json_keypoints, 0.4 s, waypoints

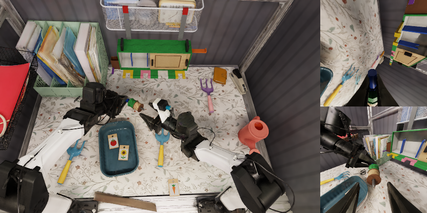R 354 1 218, 60 80 -9, 79 -60 -9, 56. L 419 99 192, 59 -56 -58, 54 -26 80, 16. Camera 12 -1 908, 46 -7 -89, -4 -100 5
{"right": {"points": [282.1, -94.6, 228.8, 323.4, 24.0, 221.2, 383.8, -21.9, 214.5]}, "left": {"points": [348.5, 166.7, 261.4, 429.0, 94.4, 206.6, 409.9, 103.5, 178.0]}}

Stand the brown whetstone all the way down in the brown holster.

{"right": {"points": [236.8, -105.0, 226.0, 268.7, 13.8, 199.0, 332.0, -28.8, 194.5]}, "left": {"points": [350.9, 177.3, 261.5, 429.8, 109.9, 200.4, 418.9, 114.6, 184.3]}}
